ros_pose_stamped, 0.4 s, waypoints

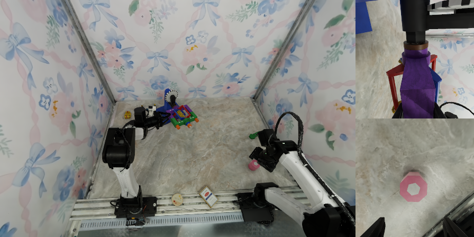R 158 -333 117, 17 -19 -97, -72 -69 1, 65. L 447 139 162, 47 -86 -17, 8 -15 99, 28. Camera -123 113 859, 62 -3 -78, -5 -100 1
right_pose: {position: {x: 0.1577, y: -0.3330, z: 0.1172}, orientation: {x: 0.912, y: -0.389, z: 0.114, w: 0.054}}
right_gripper: {position: 0.0647}
left_pose: {position: {x: 0.4474, y: 0.1391, z: 0.1623}, orientation: {x: 0.742, y: 0.187, z: 0.162, w: 0.623}}
left_gripper: {position: 0.0279}

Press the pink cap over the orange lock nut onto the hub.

right_pose: {position: {x: 0.1640, y: -0.3369, z: 0.0958}, orientation: {x: 0.910, y: -0.394, z: 0.118, w: 0.049}}
right_gripper: {position: 0.0657}
left_pose: {position: {x: 0.4476, y: 0.1391, z: 0.1624}, orientation: {x: 0.742, y: 0.187, z: 0.162, w: 0.623}}
left_gripper: {position: 0.0222}
